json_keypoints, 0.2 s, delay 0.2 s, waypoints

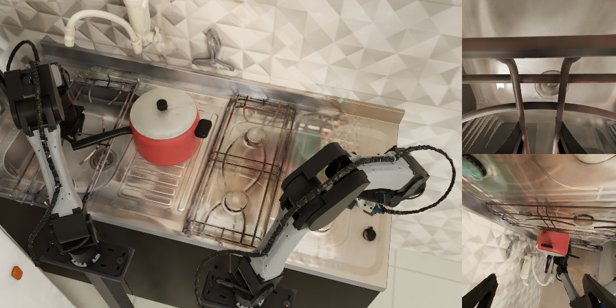R 292 -324 174, 42 67 -61, -90 36 -24, 92. L 347 412 14, -5 -3 -100, 100 6 -5, 33. Camera -329 -245 1112, 55 14 -82, 25 -97 0
{"right": {"points": [240.6, -404.3, 246.3, 342.0, -343.6, 186.7, 241.1, -303.6, 160.5]}, "left": {"points": [352.8, 415.5, 133.8, 373.6, 414.0, 12.8, 321.0, 410.6, 15.3]}}

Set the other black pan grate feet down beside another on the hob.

{"right": {"points": [240.2, -404.9, 245.7, 341.6, -343.7, 186.4, 240.4, -303.3, 160.7]}, "left": {"points": [350.7, 415.4, 164.6, 360.7, 414.6, 44.6, 340.8, 413.6, 44.6]}}
